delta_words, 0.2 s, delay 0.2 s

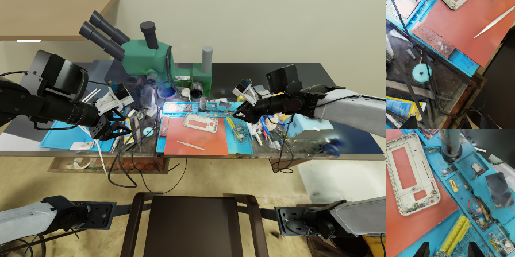R 178 442 320, -56 76 35, 59 7 80, 37. L -227 362 216, 42 87 25, 55 -3 -83, 59. Camera 541, -1 87 48, 100 1 0

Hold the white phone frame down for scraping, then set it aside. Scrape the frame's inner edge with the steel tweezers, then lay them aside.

R left 52 down 19 away 22 tipaway 6 ccw 14 tipleft 5 close 14 L right 52 down 20 near 1 tipaway 1 cw 14 tipright 2 close 11
